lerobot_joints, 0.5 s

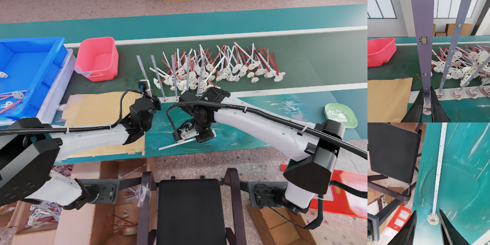R joints 52 127 110 -77 -8 -57, 235 -60 88, -16 5 -99, 93 33 -13, 38. L joints -41 112 53 40 -40 -12, 442 163 132, 97 2 -23, 2 -100 0, 10. Camera 95 1 610, 37 1 -93, 1 -100 -1
{"right_j1.pos": 51.7, "right_j2.pos": 126.6, "right_j3.pos": 109.6, "right_j4.pos": -76.9, "right_j5.pos": -8.1, "right_j6.pos": -57.5, "right_grip.pos": 42, "left_j1.pos": -41.1, "left_j2.pos": 112.0, "left_j3.pos": 53.1, "left_j4.pos": 40.4, "left_j5.pos": -40.0, "left_j6.pos": -12.1, "left_grip.pos": 11}

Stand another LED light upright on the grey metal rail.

{"right_j1.pos": 55.5, "right_j2.pos": 127.5, "right_j3.pos": 110.4, "right_j4.pos": -75.1, "right_j5.pos": 3.5, "right_j6.pos": -50.1, "right_grip.pos": 42, "left_j1.pos": -37.8, "left_j2.pos": 118.0, "left_j3.pos": 57.9, "left_j4.pos": 41.3, "left_j5.pos": -40.8, "left_j6.pos": -12.5, "left_grip.pos": 0}
